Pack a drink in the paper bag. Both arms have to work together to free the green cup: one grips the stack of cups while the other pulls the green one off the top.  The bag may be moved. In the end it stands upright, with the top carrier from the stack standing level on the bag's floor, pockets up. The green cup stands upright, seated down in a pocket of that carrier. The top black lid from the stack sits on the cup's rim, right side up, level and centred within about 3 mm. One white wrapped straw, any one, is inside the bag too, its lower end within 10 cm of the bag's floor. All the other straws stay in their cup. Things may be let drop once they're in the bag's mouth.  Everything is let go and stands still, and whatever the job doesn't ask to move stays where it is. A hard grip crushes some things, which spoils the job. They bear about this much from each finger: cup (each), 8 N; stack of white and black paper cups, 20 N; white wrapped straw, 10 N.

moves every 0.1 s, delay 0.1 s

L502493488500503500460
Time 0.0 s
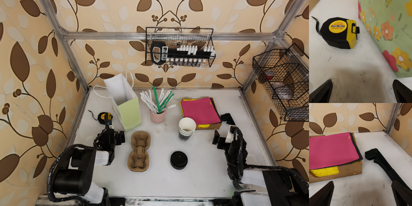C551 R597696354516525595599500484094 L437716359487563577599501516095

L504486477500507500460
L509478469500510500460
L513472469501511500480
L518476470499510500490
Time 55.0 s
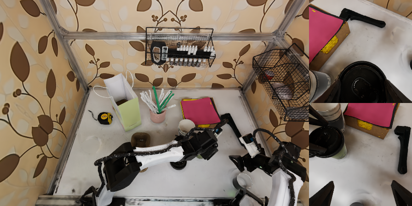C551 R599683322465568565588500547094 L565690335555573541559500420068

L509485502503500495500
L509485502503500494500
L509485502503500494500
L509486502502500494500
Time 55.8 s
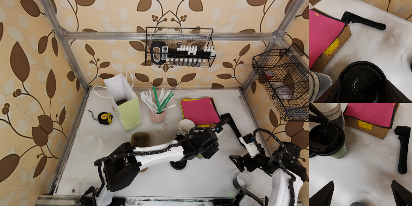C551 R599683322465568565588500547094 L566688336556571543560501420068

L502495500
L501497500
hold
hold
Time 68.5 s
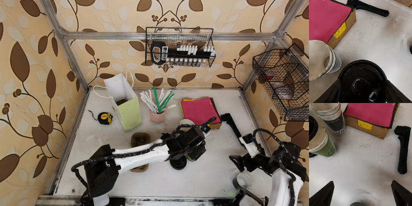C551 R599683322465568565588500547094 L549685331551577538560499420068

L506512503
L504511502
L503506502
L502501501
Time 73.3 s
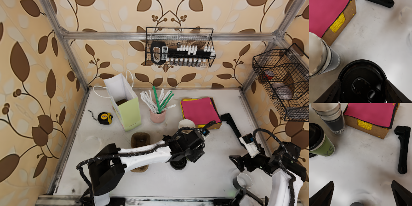C551 R599683322465568565588500547094 L548692331547581536560501420068

L511433505505494490500
L508414507507487486500
L510422507508488485500
L500421507509485483500
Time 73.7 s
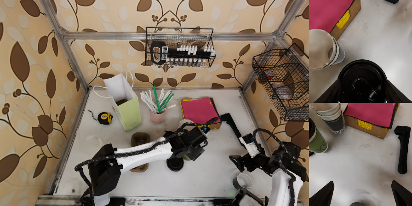C551 R599683322465568565588500547094 L545684331539584537564505423068

L489424508509482483500
L482425512509480482500
L481422515510481481500
L482424516510482480500
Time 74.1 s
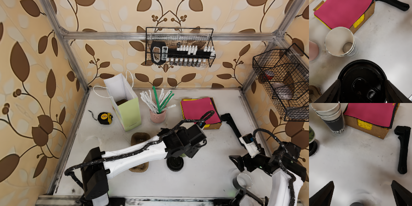C551 R599683322465568565588500547094 L536674330533583546574508433068

L482427517510483481500
L480431519509484482500
L478432520509485482500
L477432520510487482500
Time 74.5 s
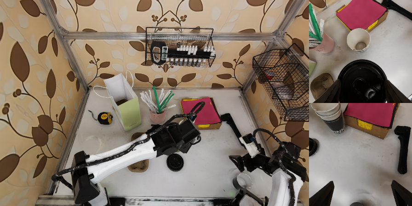C551 R599683322465568565588500547094 L526663332527581553582509444068

L478432519510488482500
L478432519510489483500
L478433520510489483500
L477436520511490484500
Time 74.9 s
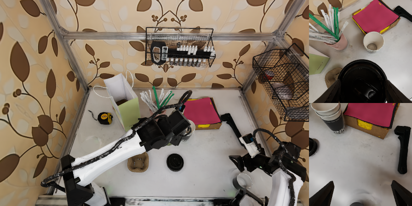C551 R599683322465568565588500547094 L515653335523579557588509453068

L476437520511491484500
L476438521511491484500
L476437521511492484500
L477438521512493485500
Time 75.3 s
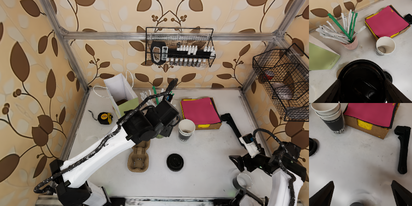C551 R599683322465568565588500547094 L504645339518578560592508462068

L477440521512494486500
L477441521512494486500
L477442522512495486500
L478445523512495486500
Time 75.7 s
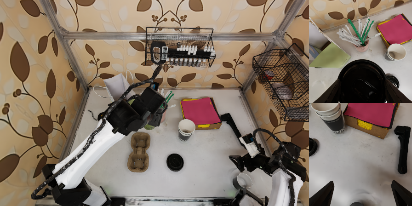C551 R599683322465568565588500547094 L492636344513576564596508472068

L480448525512495487500
L482452528512495488500
L483455531512495489500
L483460535512495490500
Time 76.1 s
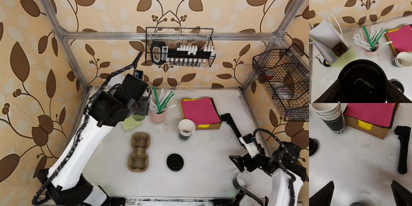C551 R599683322465568565588500547094 L480627349508573567598506481068

L483461536513495490500
L484462539514494491500
L485462541515494491500
L486464544516493491500
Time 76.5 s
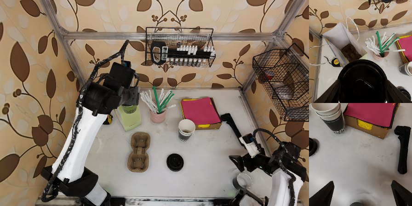C551 R599683322465568565588500547094 L470624357501573568599507491068

L485467546516492491500
L488470545517492492500
L492470543518493492500
L496469540519495492500
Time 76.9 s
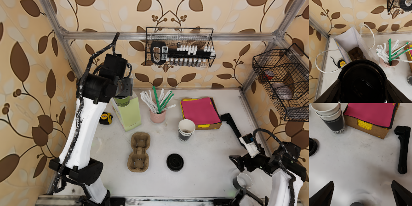C551 R599683322465568565588500547094 L462625366494573568600507502068

L501465535520496492500
L502465533520496493500
L503466532519496493500
L502466533519496493500
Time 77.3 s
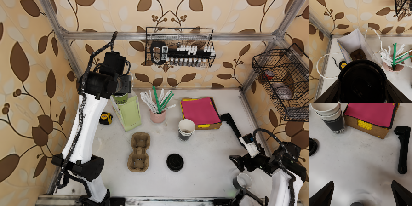C551 R599683322465568565588500547094 L459626371491573568600507506068

L501467532519496493500
L501469530519496493500
L501470529518496493500
L502472530518495494500
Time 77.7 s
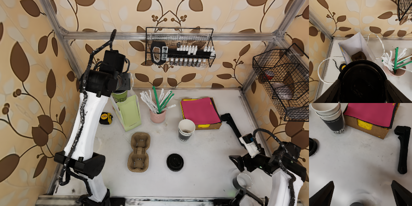C551 R599683322465568565588500547094 L458625374489571570599507508068

L502473530517495494500
L503473527517496494500
L504473524516497493500
L506473520515498493500
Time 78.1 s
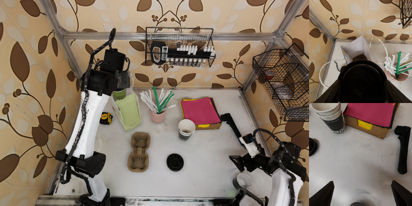C551 R599683322465568565588500547094 L457625377486569571599508511068

L506473520515499493500
L506473520515499493500
L506472519515499493500
L506472519515499493500
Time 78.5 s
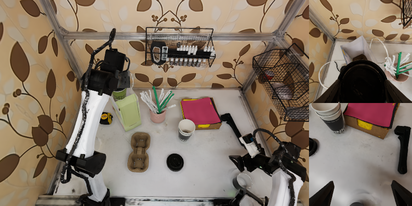C551 R599683322465568565588500547094 L457626377486569571599507512068

L506473517514500494500
L505475514513500495500
L504479511511500496500
L504483508509501497500
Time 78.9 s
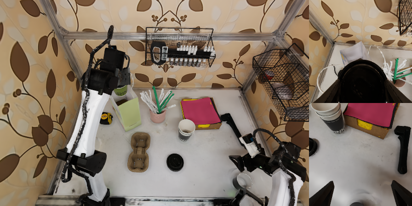C551 R599683322465568565588500547094 L457623380487565575599503514068

L503487505506501498500
L502492502504501499500
L501495499
L500497498
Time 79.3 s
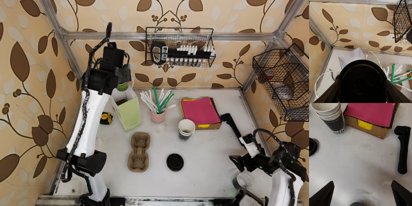C551 R599683322465568565588500547094 L458620383489560579599500514068

L500499497
L499500497
L499500497
L499500497
L499500497
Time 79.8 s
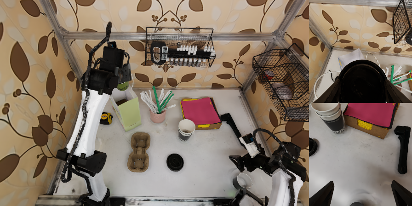C551 R599683322465568565588500547094 L458619383489560580599500513068

L499500497
hold
hold
hold
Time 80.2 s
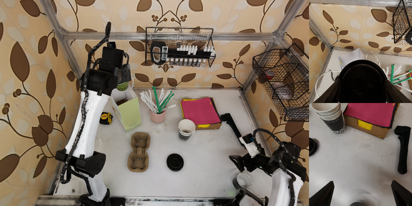C551 R599683322465568565588500547094 L458619382489560580599500513068

hold
hold
R485501499499497499490 L502511503496498500500
R470502498498495499490 L504521505494496499500
R472503498498496499494 L503521505494496499500
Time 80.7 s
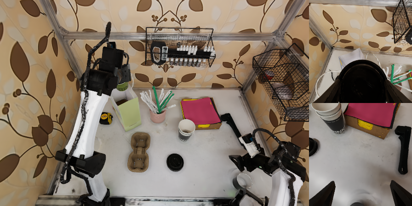C551 R597683322463568563587500550088 L458619382489560579599500513068

R473505497497499499500 L503531507491494499500
R474507500496501498500 L502541508488492499500
R464509500495501498500 L502549508485489499500
R464507502496504498500 L502554506484487499500
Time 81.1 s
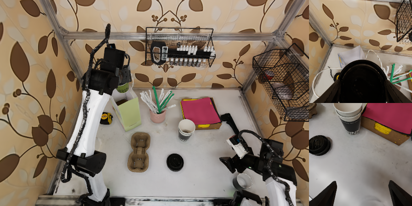C551 R584683320458570558581500559085 L458623382488563576598498517068

R468505506498509498500 L502553503485485499500
R470505510500512498500 L500549501486483499500
R470504513502513499500 L499548500488481499500
R469502516503513500500 L498549500488479499500
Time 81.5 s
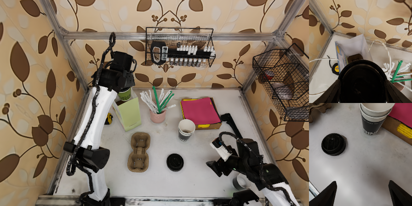C551 R568686316456575550576501565085 L459635383482572566596497529068

R468501518504513501500 L498547499490479500500
R465501518504512501500 L497548497492479500500
R463500518506511502500 L497547497493484502500
R461498518507510503500 L497545498495488502500
